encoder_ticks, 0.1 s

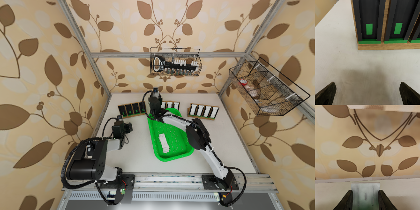R joints 46 142 117 19 49 5, 551 80 201, 99 -6 -8, -6 -100 0, 38. L joints 1 87 22 31 -10 -7, 361 340 43, 80 19 -56, 22 -97 -2, 94. Camera -47 61 792, 63 1 -77, 1 -100 -1
2570,3666,3377,2264,2607,2105,38,2056,3043,2295,2404,1932,1971,94

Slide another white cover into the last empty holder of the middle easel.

2573,3670,3334,2308,2610,2106,33,2056,3043,2295,2404,1932,1971,94
